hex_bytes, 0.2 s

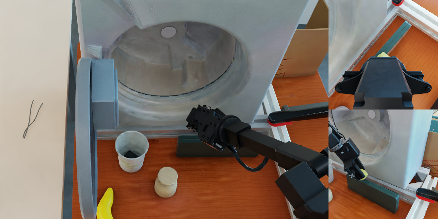R 174 729 466, 35 87 34, 68 2 -73, 28. Camera 842, 7 81 58, 100 -9 0

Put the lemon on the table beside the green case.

79893D8CD76F7D38FCB34
